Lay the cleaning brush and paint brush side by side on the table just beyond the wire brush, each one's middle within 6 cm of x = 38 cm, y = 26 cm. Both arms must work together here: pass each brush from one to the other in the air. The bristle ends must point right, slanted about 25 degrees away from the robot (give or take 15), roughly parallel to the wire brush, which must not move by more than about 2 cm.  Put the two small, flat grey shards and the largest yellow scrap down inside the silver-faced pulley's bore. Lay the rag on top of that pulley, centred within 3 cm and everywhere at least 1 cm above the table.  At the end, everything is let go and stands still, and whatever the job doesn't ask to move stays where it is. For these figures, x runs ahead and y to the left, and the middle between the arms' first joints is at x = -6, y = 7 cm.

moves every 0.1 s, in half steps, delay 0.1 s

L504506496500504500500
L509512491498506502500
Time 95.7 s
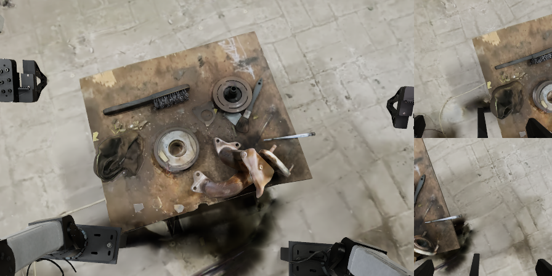C572 R595635308505588547600498492095 L417635323506588546600497494095

L527540468493520505500
L545560446491534509500
L563582421487550515460
L570588414486558519460
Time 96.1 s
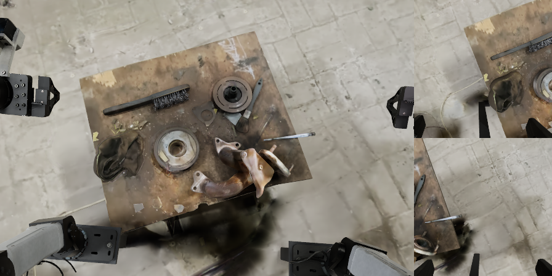C572 R595635308505588547600498492095 L422644317509591540599497484085

L572596412486562519465
L570600412486562521486
L568602412486560521493
L568600414486560521500
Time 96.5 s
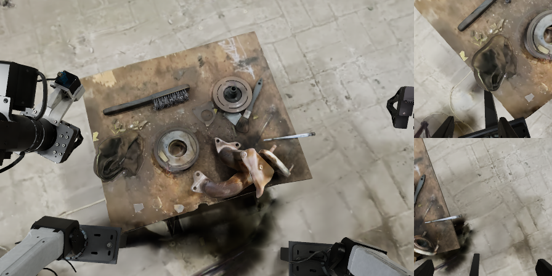C572 R595635308505588547600498492095 L436660301513595527587502450042

L566604418486558519500
L564606419486554519500
L561612425486550519500
L559612429486548517500
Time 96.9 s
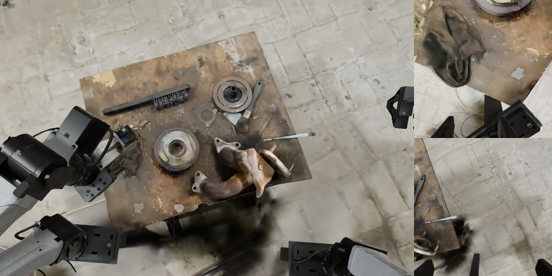C572 R595635308505588547600498492095 L451681283511599510557502418042

L551608444486544517500
L544602456489542513500
L532572475493530507500
L523548488496522502500
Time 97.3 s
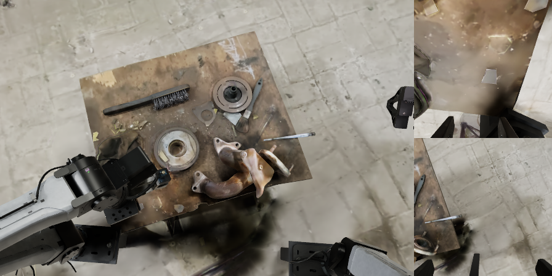C572 R595635308505588547600498492095 L457697274503600500536500407042

L514520497500512500500
L504510496498508500500
L497506494
L491506491496502504500
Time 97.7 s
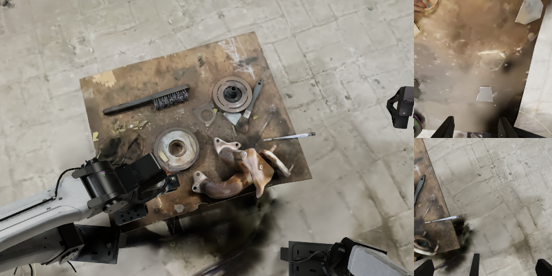C572 R595635308505588547600498492095 L461700274504600501530500405042

L489506489495502506500
L487506489495502506500
L487504489495502506500
L489502491495502506500
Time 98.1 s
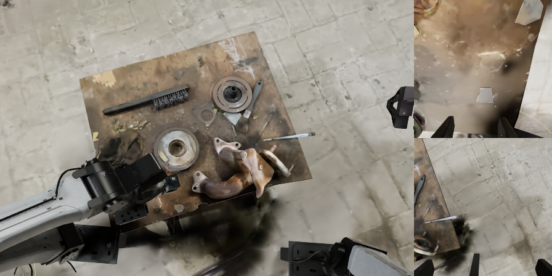C572 R595635308505588547600498492095 L461701274504600501530500404042

L493500493
L495500493
L498500496
hold
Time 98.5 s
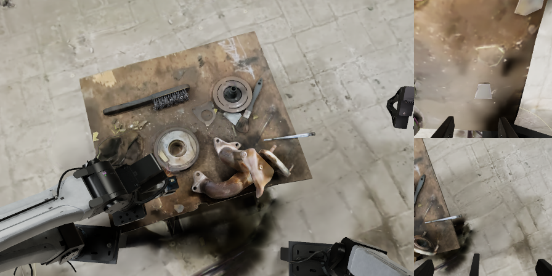C572 R595635308505588547600498492095 L459701273502600499529499404042

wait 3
R496506504 L502502500
R491510509498502500500 L502506500
R469536529494506501500 L504520498
R451556550494510501500 L507536495
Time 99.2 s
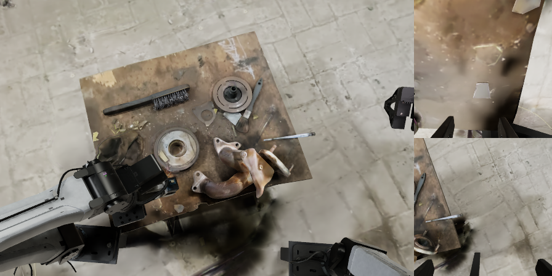C572 R594637308505589546600498493095 L459701272501600499528499404042

R433582572490516503460 L509544495
R428592588488524503460 L514544499502496496500
R425592598490528501460 L518532506505494492500
R424592601492532501477 L517526508505494492500
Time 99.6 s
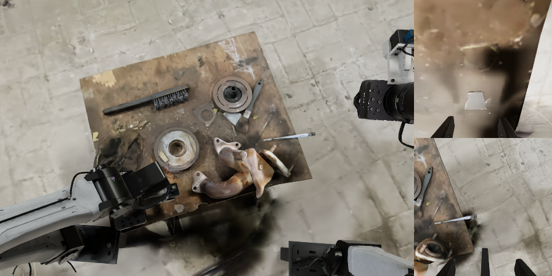C572 R580650317503593537600499492051 L459708270499600497527498404042

R425592600494532501486 L515520507505494492500
R423592597494532501500 L513518507505496494500
R421588599496532502500 L509518507502496496500
R418582603498530502500 L509516507502496496500
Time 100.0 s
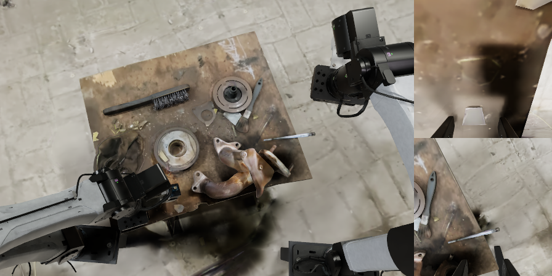C572 R564671332507597524598498481033 L460711271500600498527498404042

R418582601498528504500 L506516505
R421588597496528504500 L506518505
R428596586494526503500 L506518505
R435600578492526501500 L506518505
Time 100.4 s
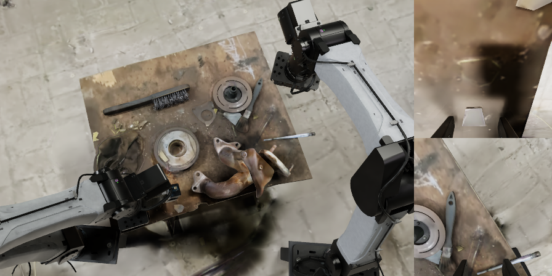C572 R551685345507598519596498472033 L460711271500600499528498404042

R450586558492522501500 L506518505502496498467
R464568543492520501500 L506518505502496496467
R482538518494514499500 L504516498498496496482
R491516507496510500500 L500514498498498498490
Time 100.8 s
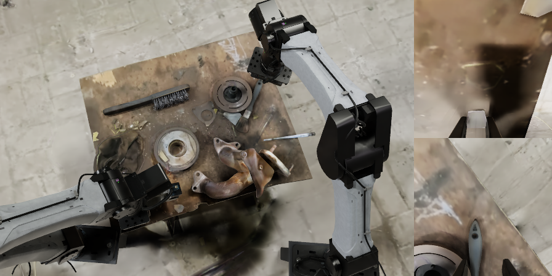C572 R543700354508599514593498463033 L460711271501600500528500404020

R496504498496506500500 L500500498498498498490
R496502496 L502486498498498498490
R496504496 L508462503
R499506494 L513438511500496496490
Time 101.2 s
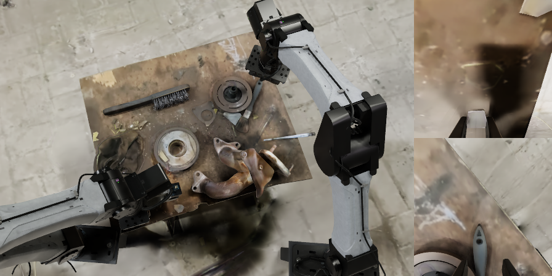C572 R542700355508599514592498461033 L460711271500600499528499404020

R499506494 L534418541502492496490
R498506496 L546412563502488496490
R498504496 L560424590500486500490
L569438605498488504490
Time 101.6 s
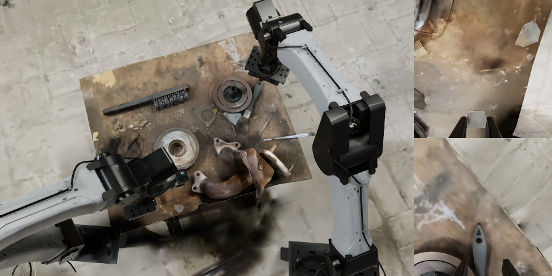C572 R542701355508599513592497460033 L467699278504600501532499405020

L574462613498488504490
L580480618498490502490
L565502600500490502490
L556516588500492500490
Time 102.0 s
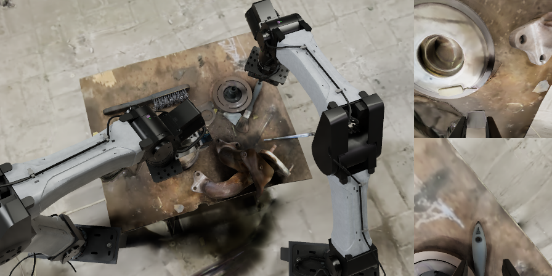C572 R542701354509599512592497460033 L480693297502600500539499408020

L533516555500494500490
L521510538
L512502523
L510496519
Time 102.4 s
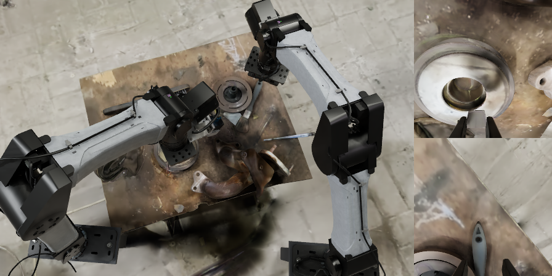C572 R542701354509599512592497460033 L485697304500600498541498409020

L508496517
L508496517
L508496517
L508496517
L507498515
L505500511
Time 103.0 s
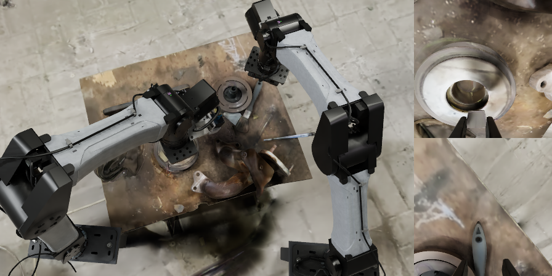C572 R542701354509599512592497460033 L486696305501600499542498409020

L504500504
L502500502
hold
hold
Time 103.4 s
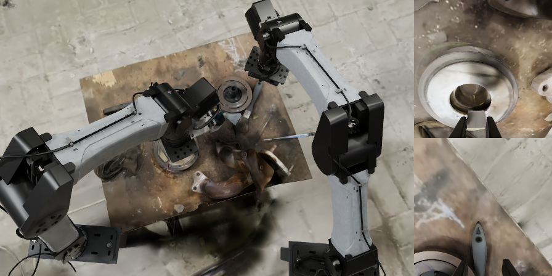C572 R542701355508599512592497460033 L486696306502600500542499409020

hold
R500504502 L500502500
R498506502 L498506502
R496522500 L495516506
R492538499 L493528509
R490550495498502500500 L491536507
R491558493 L490540501
R495552493 L490536495
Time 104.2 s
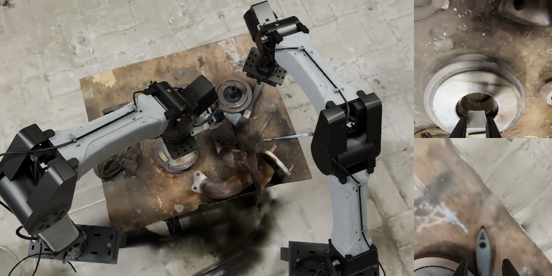C572 R541704355508599513592498460033 L487699309503600501542499409020

R499544494 L493532493
R500536496 L493526493
R500532496 L493524493
R503534494 L491520491
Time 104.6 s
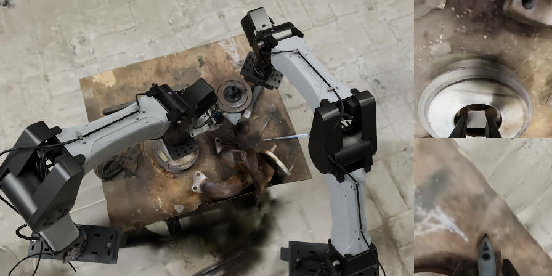C572 R540708356508599513592498460033 L487702309503600501542499409020

R505536490 L491516491
R505534490 L489514489498498504514
R505532492 L489512489498500504507
R505528492 L489504489
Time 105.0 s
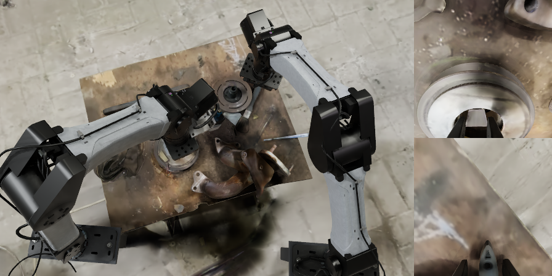C572 R540711356508599514592498460033 L487703309504600501542499409026

R505526490 L489494489
R505524488 L491470493503502494500
R505522488 L494448495507504485500
R505522488494502497466 L500418502520508462514
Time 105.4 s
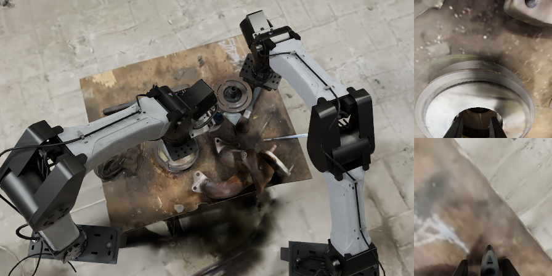C572 R540712356508599514592499460033 L486702309504600501542499409027

R505520488494502497466 L509396509529512442514
R505520488496502498484 L520382520537518427508
R507518489496502498484 L533376529544522418500
R509516487496502498484 L545372538546526414500
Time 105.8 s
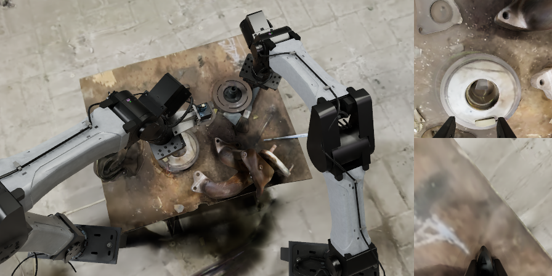C572 R540712356508599514591499460017 L485685310534593515538501408040

R511516485 L551368539548528412500
R520512480494502497490 L556360543550528410500
R526508474494500497490 L558354544551530408500
R531502467492500497490 L558346542553530406500
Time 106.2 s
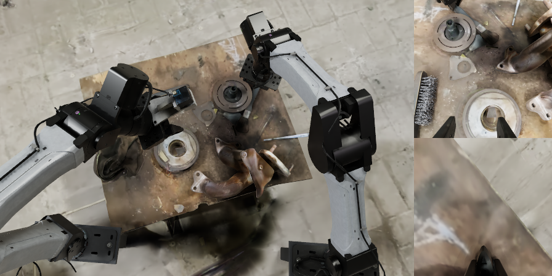C572 R540712356507598516591500460017 L489669317569567528533506406040

R535496465492500497490 L557338539557530405500
R535478465490502499490 L553336531559530405500
R533462467488502501490 L548330526559530403500
R521428464480508516490 L538346520554526413500
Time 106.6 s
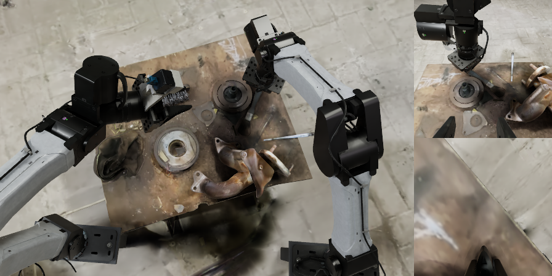C572 R542712354507599515591500459016 L494654323590532531528513405040

R510396459473514534490 L527366511549524424500
R488352453469524553490 L514392495539518443500
R469322449466532567490 L505410486532512461500
R446312431461534575490 L498430482524508474500
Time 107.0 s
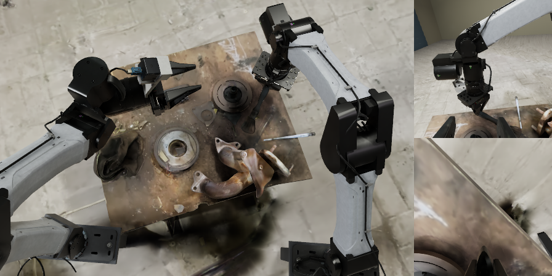C572 R544702350494600502587506451016 L498642327597498525525520405040

R430308413454534580490 L495452486516504483500
R410316403452534584490 L497472490509502491500
R401318402452534586490 L497484492505502494500
R385324413450536586490 L497488494505502494500
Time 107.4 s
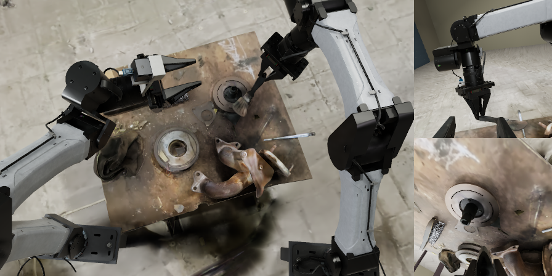C572 R534680343460591489572523434016 L498636326597490523524525406040

R376316426452538588490 L497488494505500494500
R369326444454538586490 L496490496
R368340454456538584490 L498496498
R391372466466528569490 L498496498
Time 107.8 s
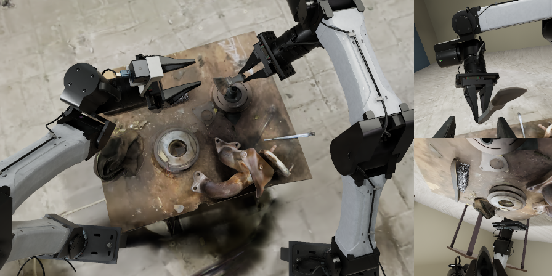C572 R518663335428567480547525415016 L498635325597488522524526406040

R417394484479522558490
R452410502492514541490
R474422502501508530490
R488426499508502523490
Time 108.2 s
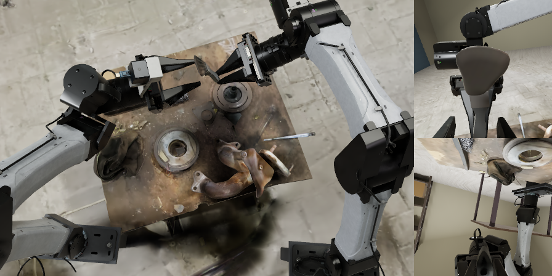C572 R505656332414547481531518406016 L498635325597487522524526406040

R493434491508500519490
R497436488508498517490
R497438486509498515490
R499444486509498513490
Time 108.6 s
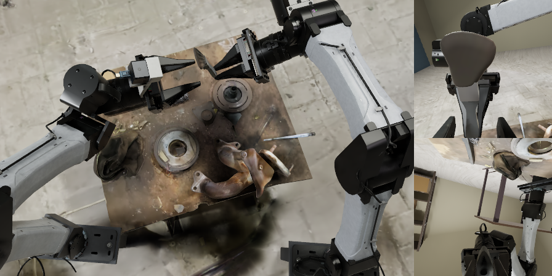C572 R504654333412544482529519406016 L498635325597487522524526406040

R499460490507498509490
R500482496
R500504502
R502510504
